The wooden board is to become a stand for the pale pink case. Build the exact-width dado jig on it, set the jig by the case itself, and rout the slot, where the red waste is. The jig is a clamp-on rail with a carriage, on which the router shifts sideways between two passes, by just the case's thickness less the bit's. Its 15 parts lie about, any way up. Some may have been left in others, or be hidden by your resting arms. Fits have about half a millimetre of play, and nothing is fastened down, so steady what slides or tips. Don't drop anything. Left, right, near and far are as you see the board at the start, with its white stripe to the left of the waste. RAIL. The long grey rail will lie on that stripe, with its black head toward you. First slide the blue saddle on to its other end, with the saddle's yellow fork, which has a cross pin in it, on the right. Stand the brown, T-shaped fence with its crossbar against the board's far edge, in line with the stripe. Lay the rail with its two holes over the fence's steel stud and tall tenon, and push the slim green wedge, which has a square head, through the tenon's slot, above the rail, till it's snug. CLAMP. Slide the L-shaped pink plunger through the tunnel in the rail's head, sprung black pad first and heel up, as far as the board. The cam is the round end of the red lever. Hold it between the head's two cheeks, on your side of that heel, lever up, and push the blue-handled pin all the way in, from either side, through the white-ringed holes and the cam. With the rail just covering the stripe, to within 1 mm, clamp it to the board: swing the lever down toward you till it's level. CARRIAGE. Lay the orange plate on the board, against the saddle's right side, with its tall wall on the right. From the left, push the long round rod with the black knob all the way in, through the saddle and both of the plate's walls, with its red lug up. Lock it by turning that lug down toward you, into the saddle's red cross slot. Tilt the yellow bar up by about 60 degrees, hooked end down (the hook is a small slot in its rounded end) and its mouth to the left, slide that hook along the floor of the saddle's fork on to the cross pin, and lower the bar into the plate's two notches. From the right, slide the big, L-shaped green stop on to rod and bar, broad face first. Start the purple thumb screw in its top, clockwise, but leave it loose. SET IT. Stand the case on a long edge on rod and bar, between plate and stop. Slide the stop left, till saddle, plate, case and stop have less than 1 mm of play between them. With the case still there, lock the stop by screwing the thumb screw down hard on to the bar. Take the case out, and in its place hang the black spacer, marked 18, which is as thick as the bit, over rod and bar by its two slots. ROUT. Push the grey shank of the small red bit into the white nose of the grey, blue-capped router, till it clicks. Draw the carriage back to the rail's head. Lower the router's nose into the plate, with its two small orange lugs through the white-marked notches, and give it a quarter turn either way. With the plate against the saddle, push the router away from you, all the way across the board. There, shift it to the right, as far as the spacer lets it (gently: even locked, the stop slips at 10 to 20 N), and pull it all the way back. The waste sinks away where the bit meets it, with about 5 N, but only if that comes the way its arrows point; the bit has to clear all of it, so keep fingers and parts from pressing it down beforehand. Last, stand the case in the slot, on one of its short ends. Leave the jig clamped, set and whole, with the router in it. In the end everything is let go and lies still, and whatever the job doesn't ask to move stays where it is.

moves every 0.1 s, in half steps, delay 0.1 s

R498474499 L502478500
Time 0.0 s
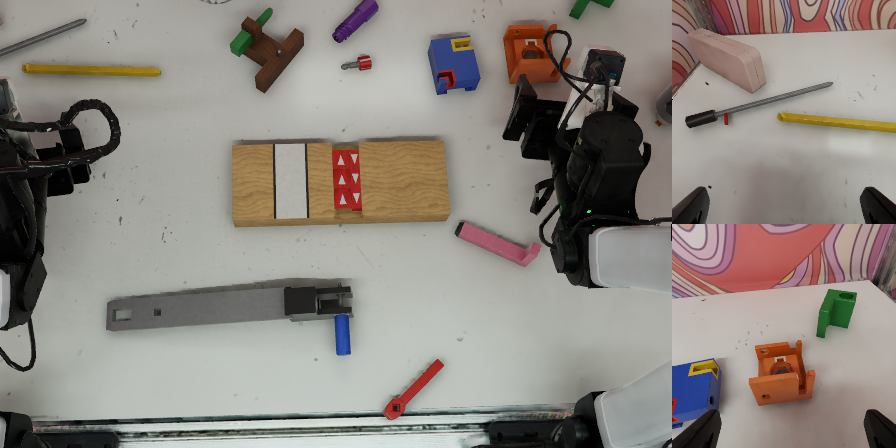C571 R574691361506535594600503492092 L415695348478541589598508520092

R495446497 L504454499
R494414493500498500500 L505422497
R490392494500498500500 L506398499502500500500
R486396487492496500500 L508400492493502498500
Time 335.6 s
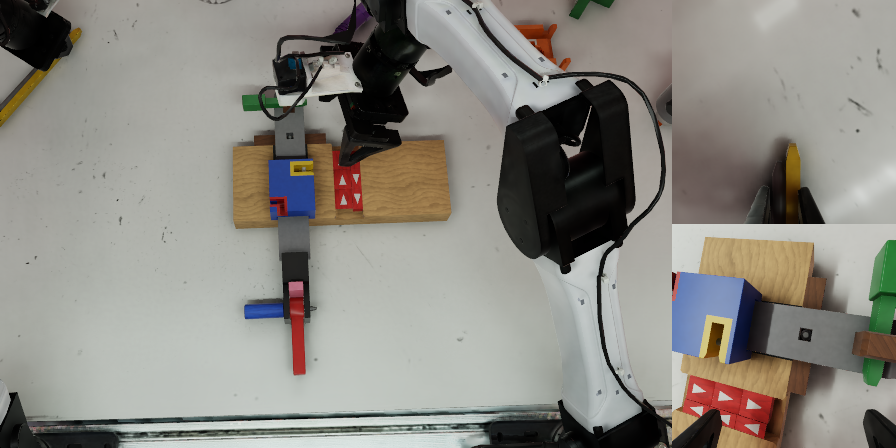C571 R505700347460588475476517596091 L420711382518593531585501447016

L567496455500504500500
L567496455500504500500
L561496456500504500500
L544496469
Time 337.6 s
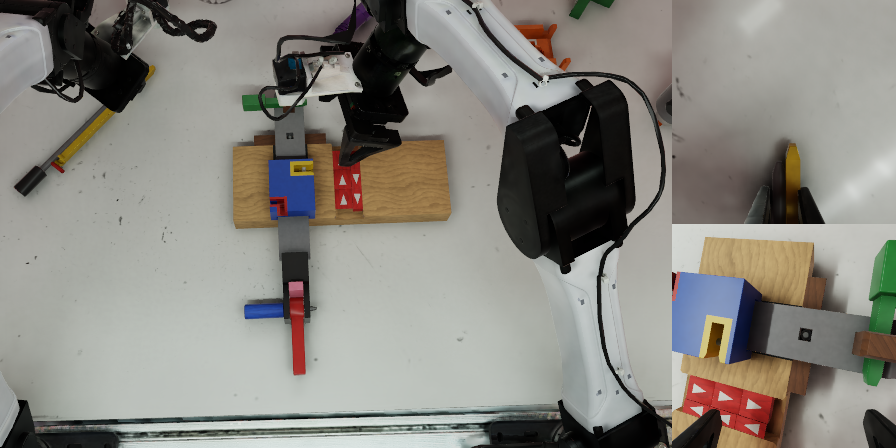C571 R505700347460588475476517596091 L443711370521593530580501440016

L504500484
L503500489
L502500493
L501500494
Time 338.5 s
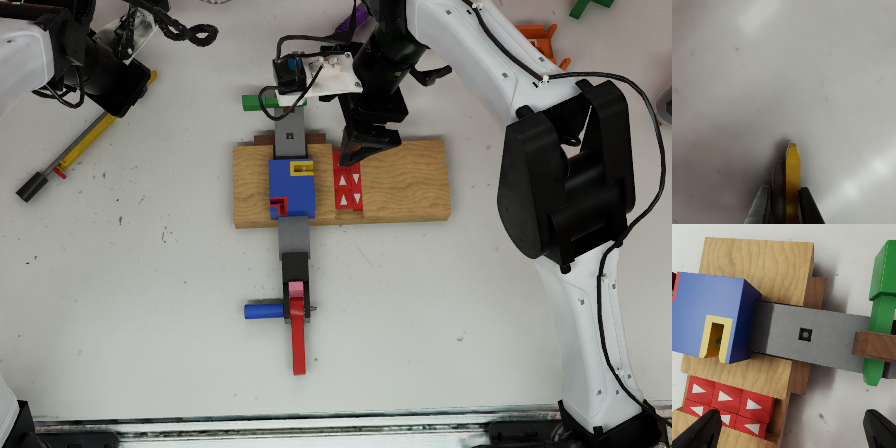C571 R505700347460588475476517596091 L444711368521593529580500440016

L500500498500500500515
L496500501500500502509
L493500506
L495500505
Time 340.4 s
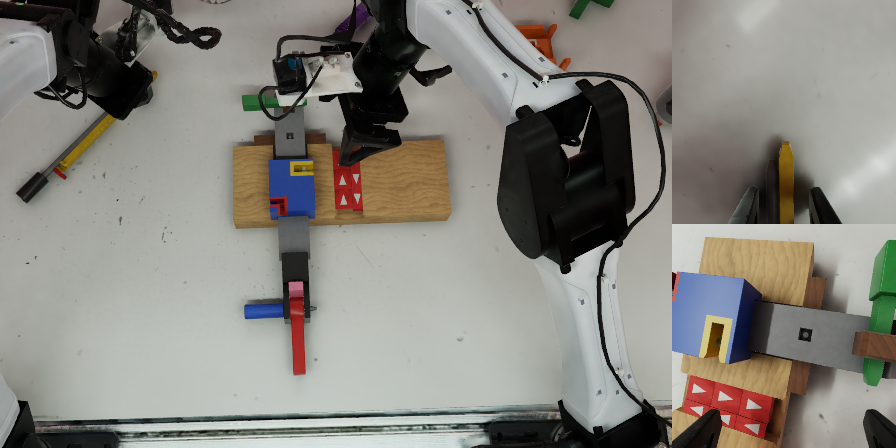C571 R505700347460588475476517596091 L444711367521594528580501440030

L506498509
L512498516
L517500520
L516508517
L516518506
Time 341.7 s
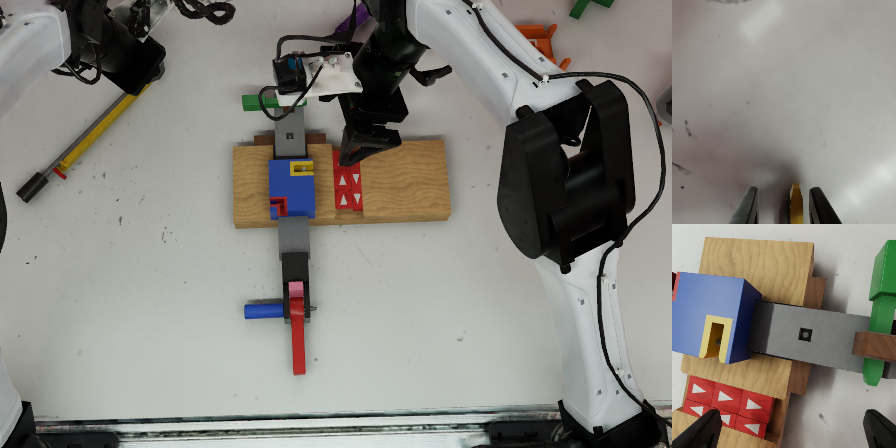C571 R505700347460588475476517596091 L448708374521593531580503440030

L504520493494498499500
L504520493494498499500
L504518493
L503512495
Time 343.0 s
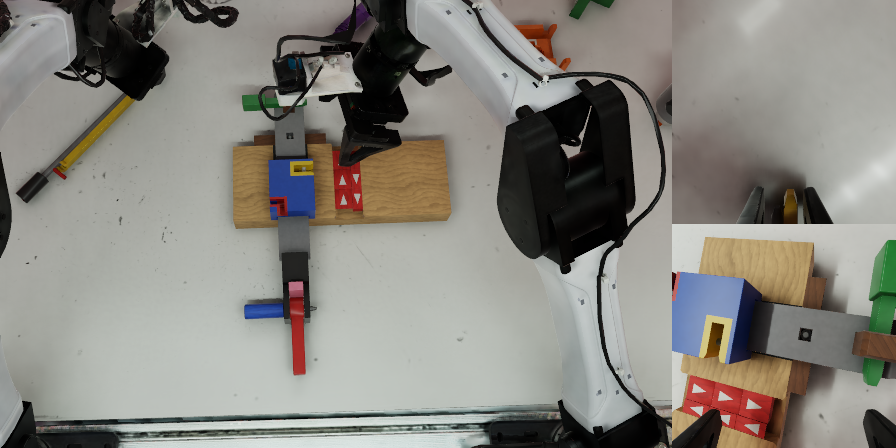C571 R505700347460588475476517596091 L448711373520594529580501440022

L500500500502500500495
L500498500502500500495
L500500500502500500495
L500500500502500500495
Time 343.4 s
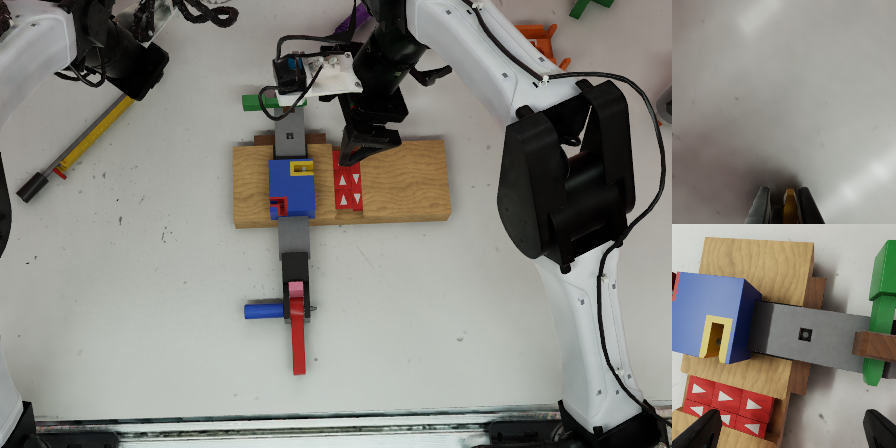C571 R505700347460588475476517596091 L448711373520594529580501440015

L500500500500500498495
L500500500500500500495
L500500500500500500495
L500500498500500500495
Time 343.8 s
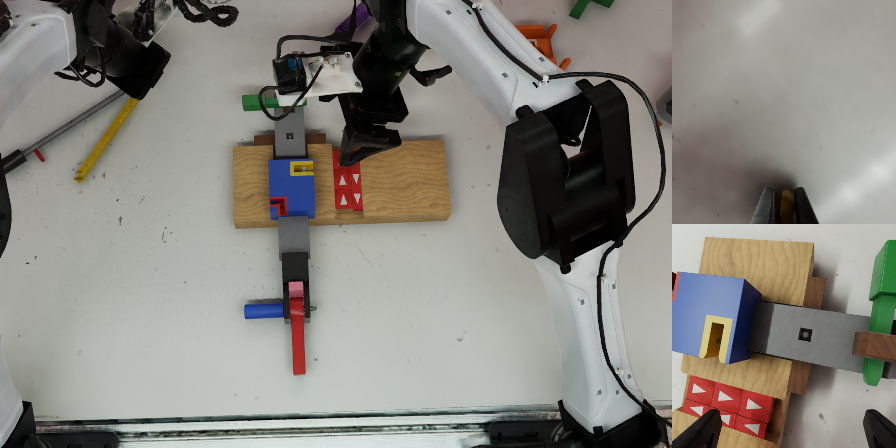C571 R505700347460588475477517596091 L449710374521593529580501440010

L497502497498500500495
L497502497498500500495
L499500496498500500495
L499500496500500500508
hold
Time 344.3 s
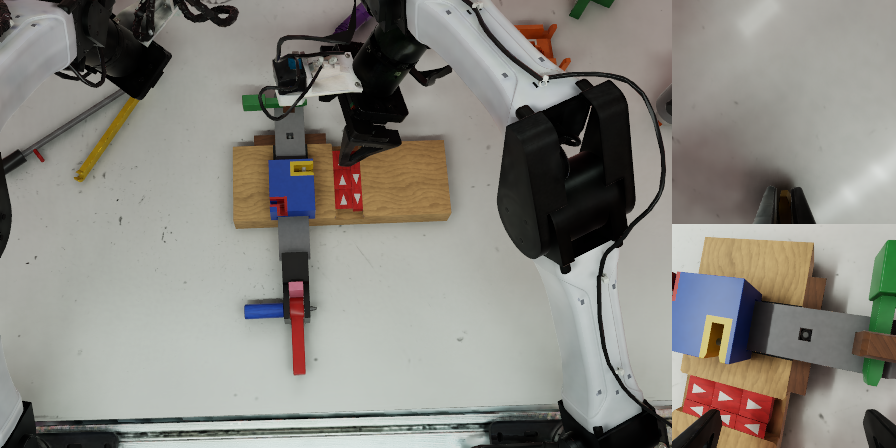C571 R505700347460588475477517596091 L449711374521593529580501440008

hold
hold
hold
hold
hold
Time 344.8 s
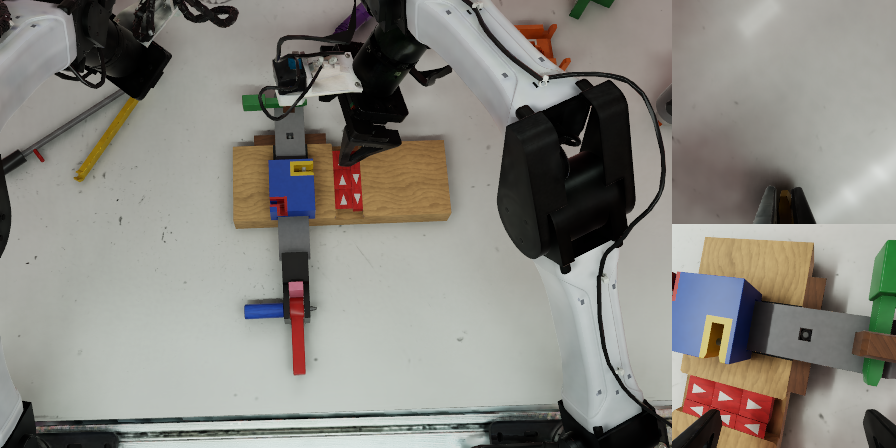C571 R505700347460588475477517596091 L449711374521593530580501440008

hold
hold
L506502492498498500500
L513502486498496500500
L522502480498492500500
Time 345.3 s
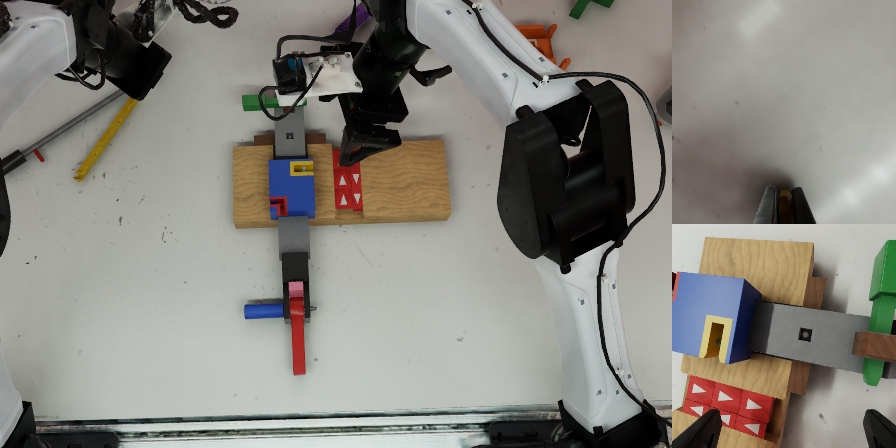C571 R505700347460588475477517596091 L449710374521593531580501440008

L529500476496488501500
L536500473496486499500
L537500474496484499500
L532500478495484497500
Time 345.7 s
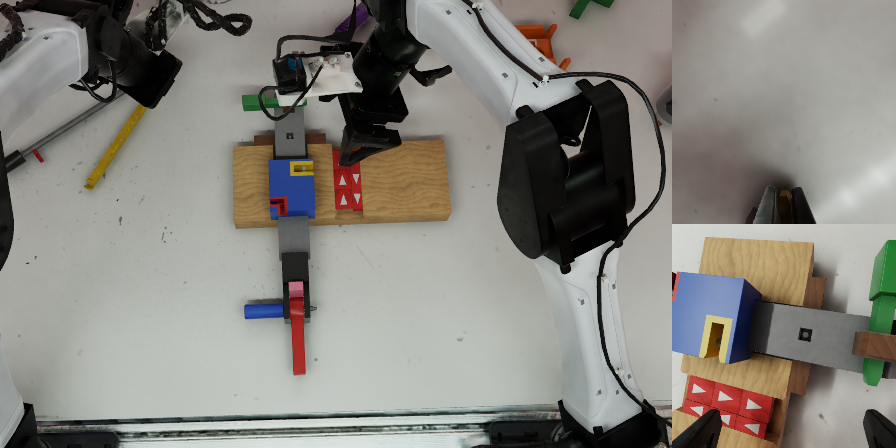C571 R505700347460588475477517596091 L452711371519593531582503443008

L527500483497486497500
L523500484497488497500
L523500484497488497500
L525500484497490497500
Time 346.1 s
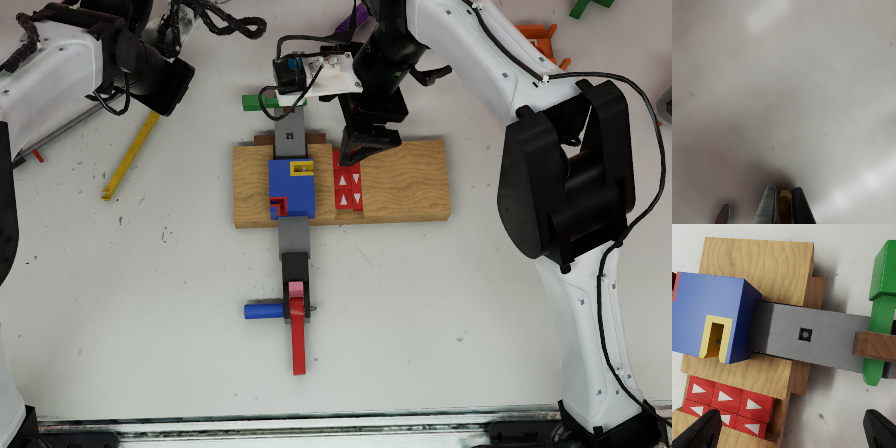C571 R505700347460588475477517596091 L455711368517593532585503448008

L525500484497490497500
L521500487497492497500
L516500490497494497500
L511500493497496497500
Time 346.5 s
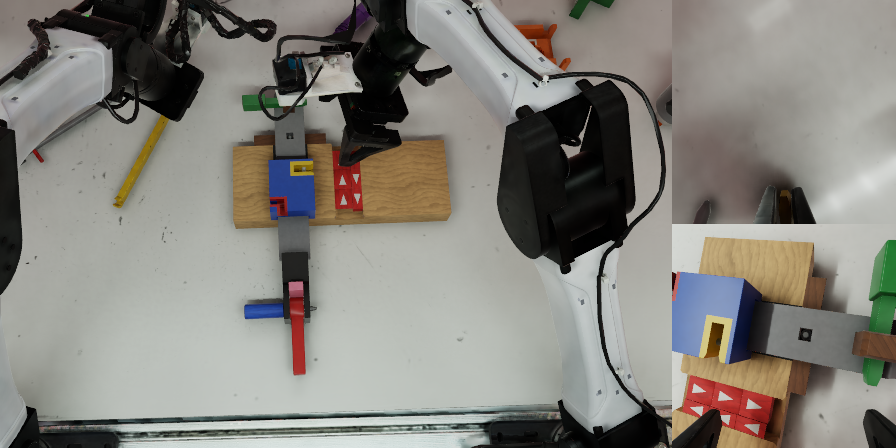C571 R505700347460588475477517596091 L457711367516593533587503450008

L509500494
L509500494
L509500494
L509500494
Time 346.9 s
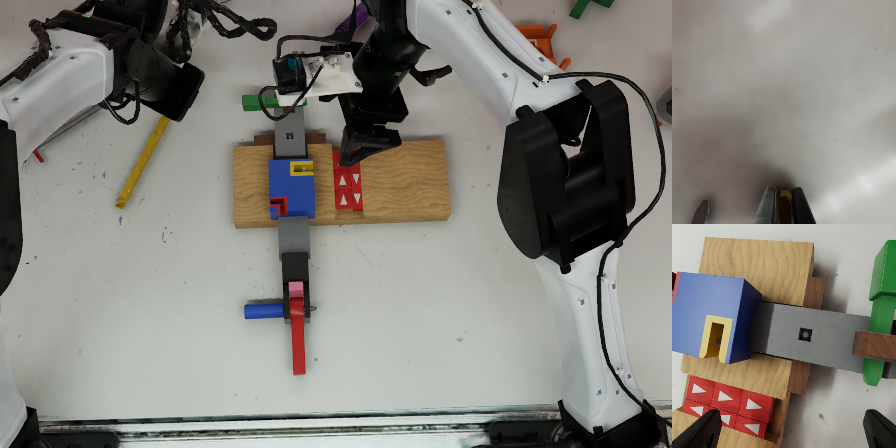C571 R505700347460588475477517596091 L458711367516593533587502452008

L509500494
L507500496
L505500497
hold
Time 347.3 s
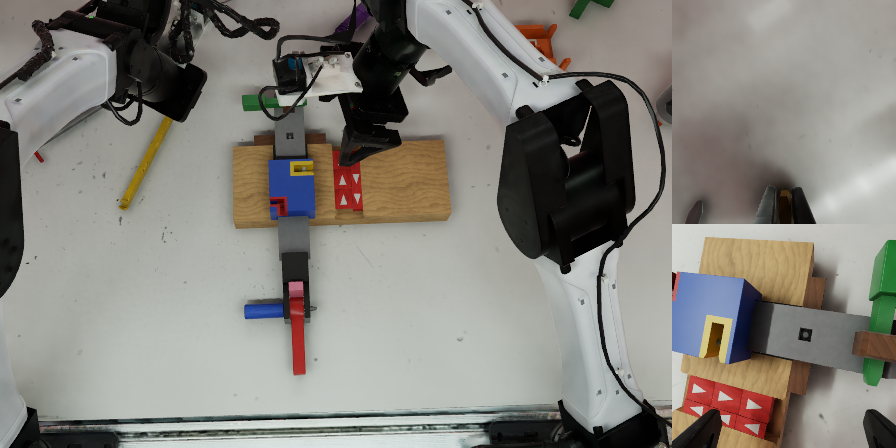C571 R505700347460588475477517596091 L458711367516593533588502452008

hold
hold
L501500498498500500522
L501500498500500500522
L499496506502500500514
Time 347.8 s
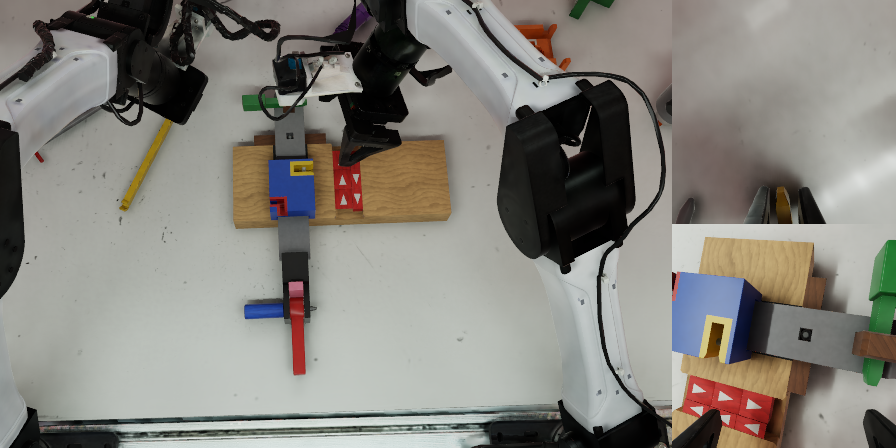C571 R505700347460588475477517596091 L459711365517594530587500451023

L491496513
L491496513
L495496512
L497486511
L497478511
L497464511
L497452511
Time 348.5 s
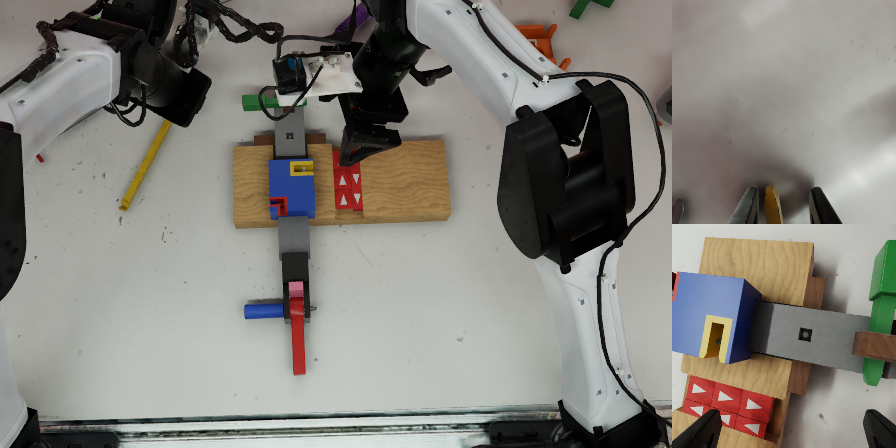C571 R505700347460588475477517596091 L460711364517594529587499451030

L472448505505502503500
L447446503505504505500
L415442490502510508500
L393444477498516509500
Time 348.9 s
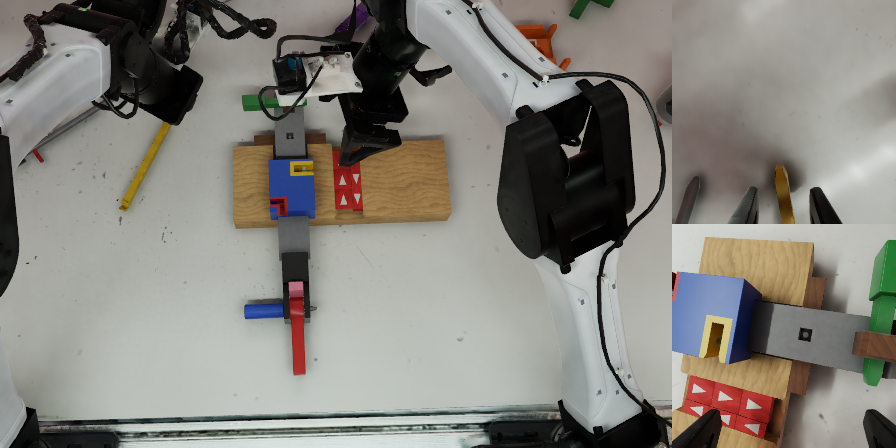C571 R505700347460588475477517596091 L456708363516595528587499451030

L374446457494524510500
L364450443490530509500
L409462455493526506500
L458474471497522503500
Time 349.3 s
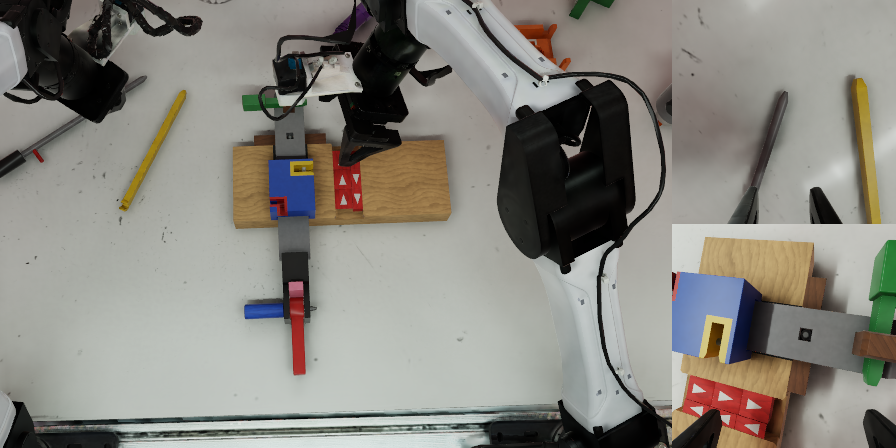C571 R505700347460588475477517596091 L435701359514596524585501447030

L498486482498518500500
L516490488500516500500
L509490494502510500500
L505488497502508500500
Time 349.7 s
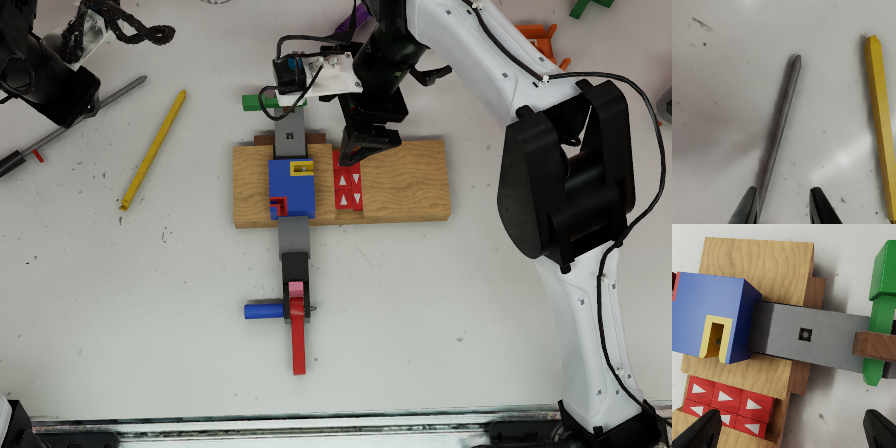C571 R505700347460588475477517596091 L431700356514597520582500442030

L504488499
L502488501
L501490504
L501492504
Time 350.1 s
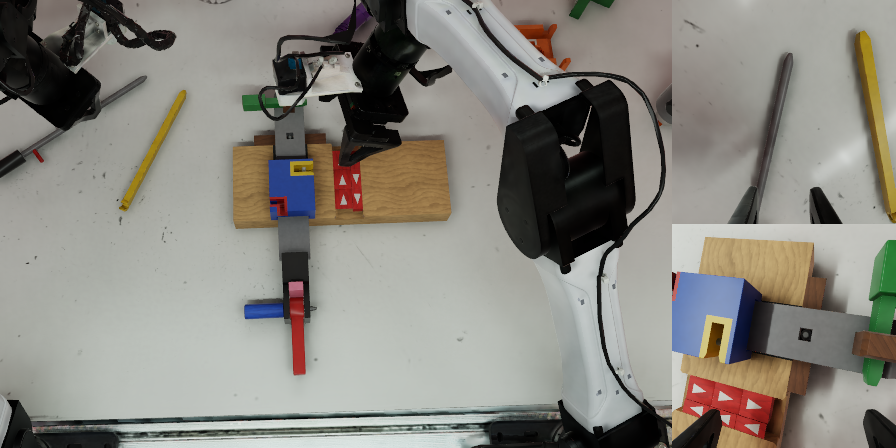C571 R505700347460588475477517596091 L432699356515597520580500440030

L501496504
L501498504
L501496504
L499498504
L499498504
L499498504
L499498504
L499498504
L499498504
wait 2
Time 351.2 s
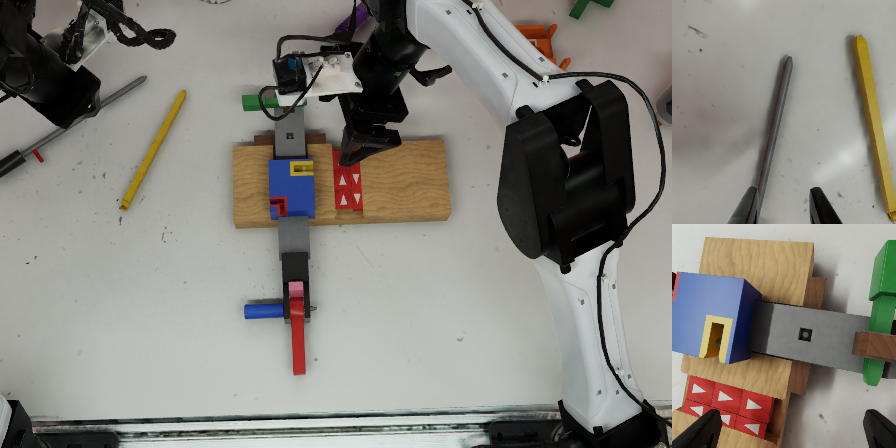C571 R505700347460588475477517596091 L432698356515597521580501440030

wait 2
L499512506500508500500
L499520513500516500500
L498534519500526500500
L499550521498534500500
L498564517496532501500
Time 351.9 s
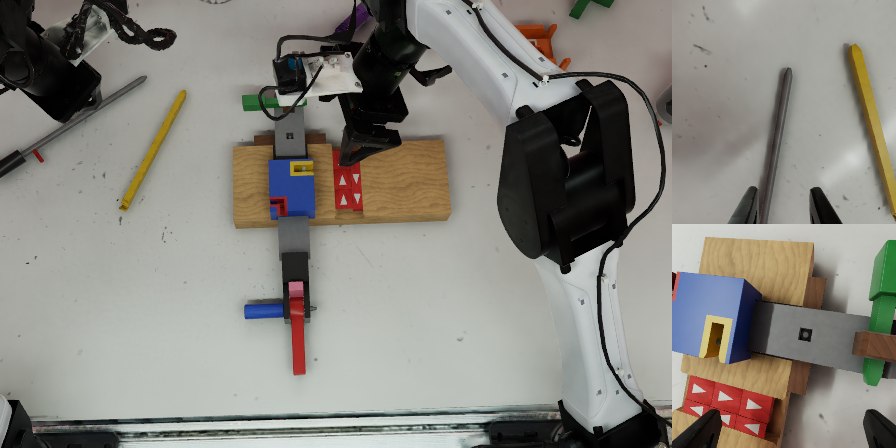C571 R505700347460588475477517596091 L433698358517596522575502434030

L497562513496528501500
L499552513498522500500
L499538513500516500500
L500534510500510498500
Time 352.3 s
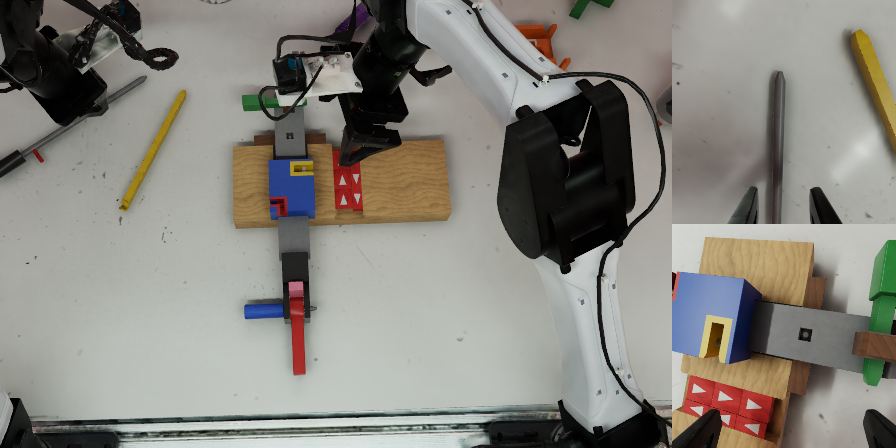C571 R505700347460588475477517596091 L433704360519597518566501425030

L502536508498506499500
L503540505
L503542505
L505542503
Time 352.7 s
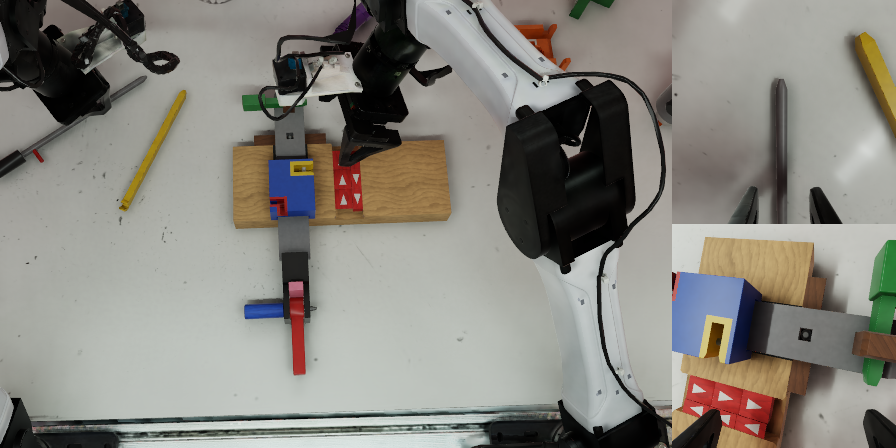C571 R505700347460588475477517596091 L433706361519596519565502424030

L507540502
L504536499
L503534497
L501532496
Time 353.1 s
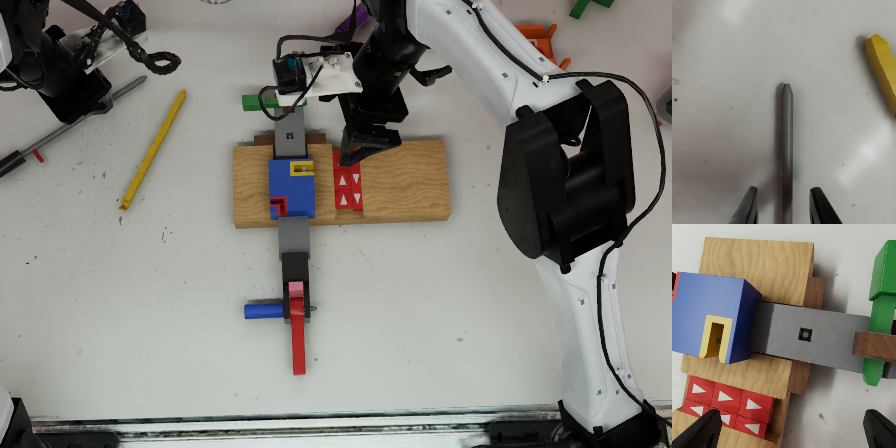C571 R505700347460588475477517596091 L434707362519596519565502424030

L502532493494502499500
L502532493494502499500
L502532493494502499500
L501528494
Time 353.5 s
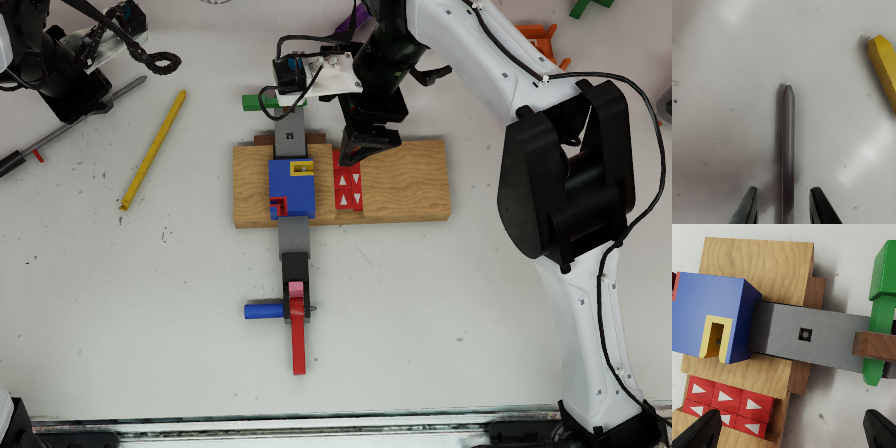C571 R505700347460588475477517596091 L434708362520596519565502424030

L501518494
L501508494
L501502496
L501502494
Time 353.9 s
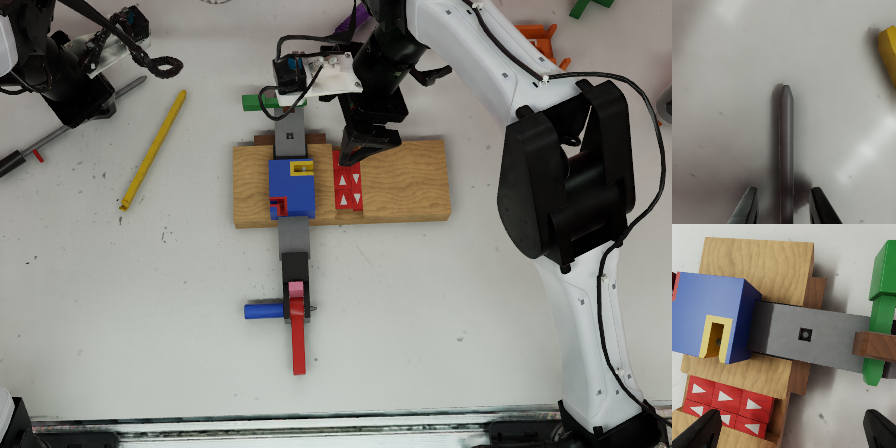C571 R505700347460588475477517596091 L434711362520596517564501423030

L499502494
L499502496
hold
hold
L500500498500500500470
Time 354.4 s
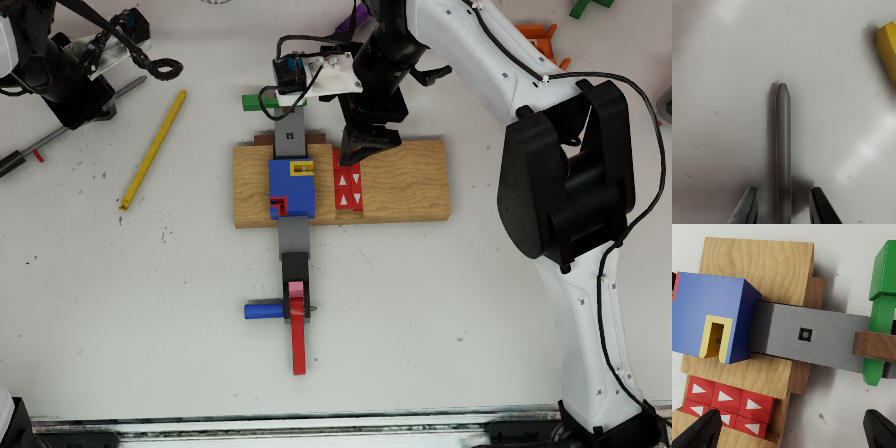C571 R505700347460588475477517596091 L434711362520597517564500423030

L500500498500500500470
L501500496498500500488
L501500494498500500494
L501500494498500500494
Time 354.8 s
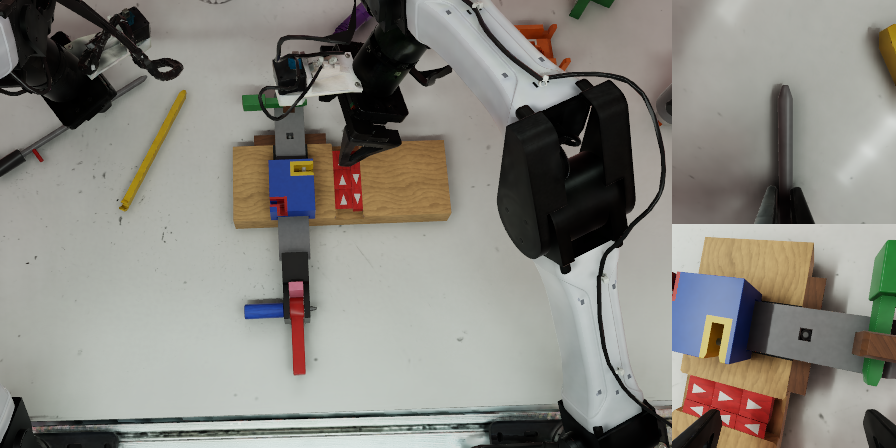C571 R505700347460588475477517596091 L434711362520596518564501423007

L499500494498500500494
L499500494
L499500494
L501500494
L501500496
L499488496
L500476498
L508450484500504500494
L518426471500506500494
L547418441504526499494
L573418418510542498494
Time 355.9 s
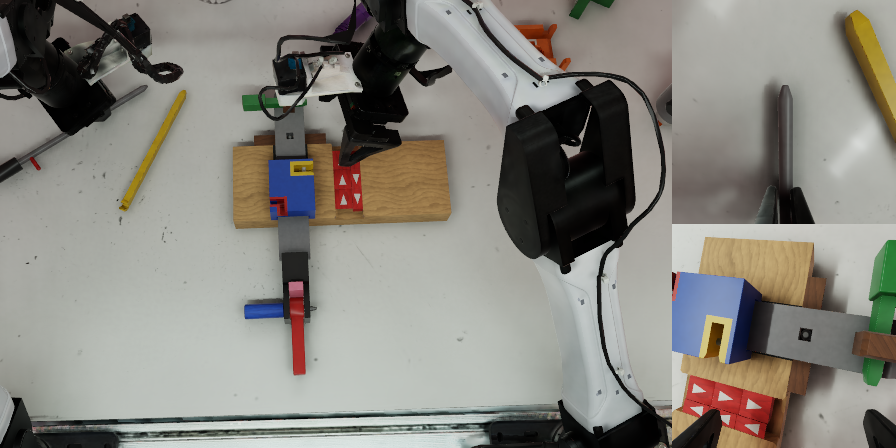C571 R505700347460588475477517596091 L435708357520597513562498422007

L594440395510558498494
L601460391509566496494
L597476402509564496494
L593482415511558493494
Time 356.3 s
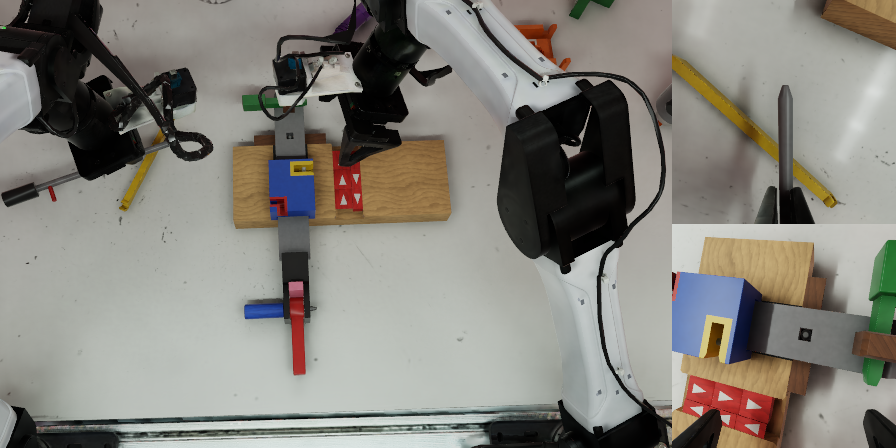C571 R505700347460588475477517596091 L450701338524597506537497407007

L586484438513546493494
L579484454515538492494
L573482478515524492494
L570480493515514492494
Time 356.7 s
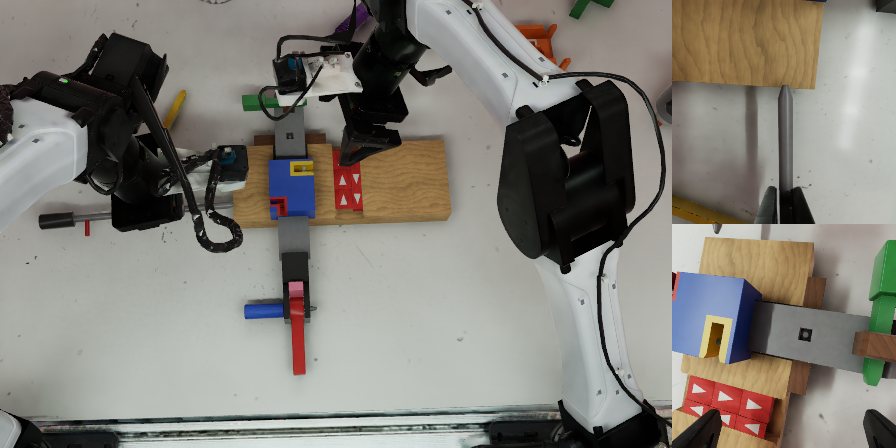C571 R505700347460588475477517596091 L463703322525597498512495401008

L550478510515504492494
L530478520513498493494
L514478525511496493494
L509478527511494493494
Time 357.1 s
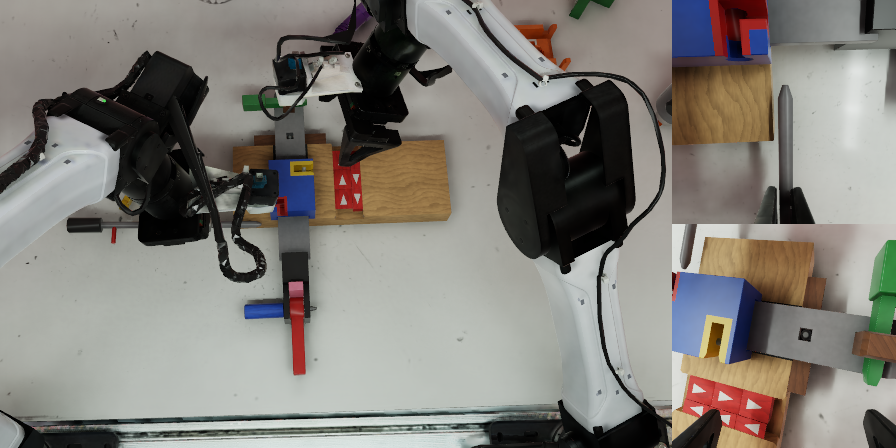C571 R505700347460588475477517596091 L469703319526597498505496400008

L509478527511494493494
L509478527511494493494
L508480525511496493494
L507482521509498494494
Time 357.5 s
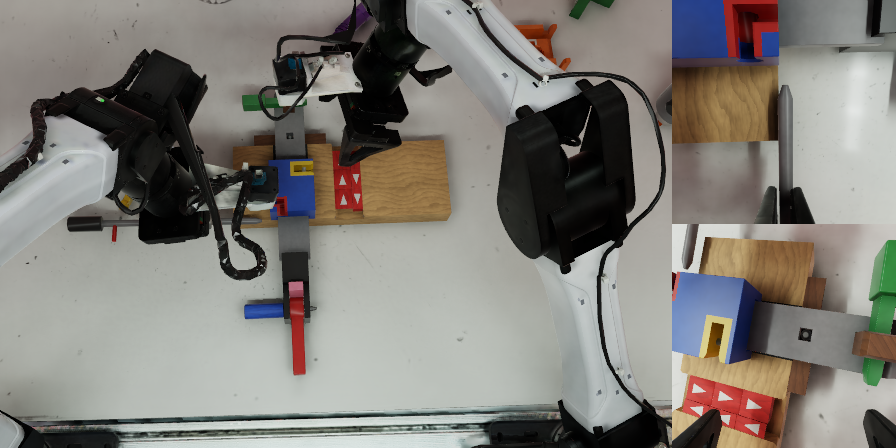C571 R505700347460588475477517596091 L470702320527596500506498400008

L508486515505498497494
L507490511
L506494507
hold
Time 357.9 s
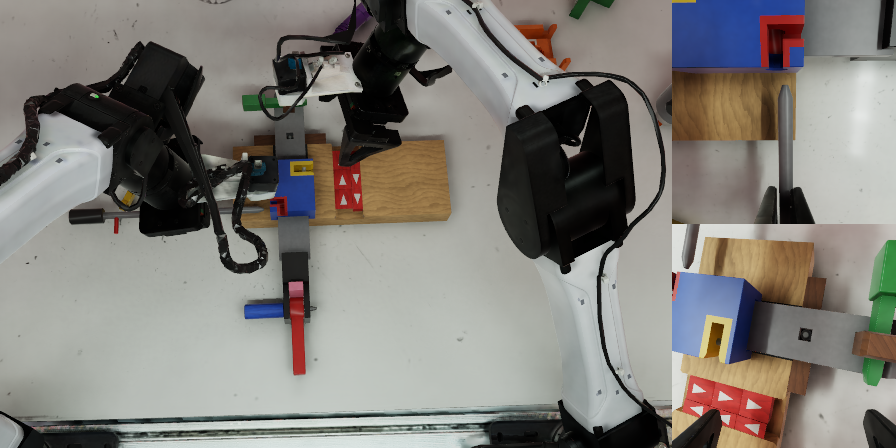C571 R505700347460588475477517596091 L470700323529596503507501400008

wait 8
L498504499
L502502500
L504502501
L504502501
L500504498
